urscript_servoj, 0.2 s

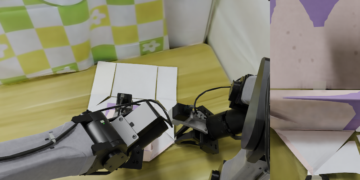R joints -33 84 29 -48 -45 -109, 181 -197 19, 24 69 -68, 94 -34 -1, 12. L joints -70 87 56 -42 -18 -46, 163 -46 77, 40 -14 -91, -36 -93 -1, 26. Camera -125 0 726, 55 -15 -82, -26 -97 0
servoj([-0.5739, 1.4681, 0.5008, -0.8353, -0.7797, -1.9001]) # right
rq_move(222) # right
servoj([-1.2140, 1.5124, 0.9763, -0.7328, -0.3139, -0.7988]) # left
rq_move(182) # left

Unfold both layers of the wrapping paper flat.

rq_move(255) # right
servoj([-1.2077, 1.5401, 0.9936, -0.7113, -0.3202, -0.7894]) # left
rq_move(193) # left
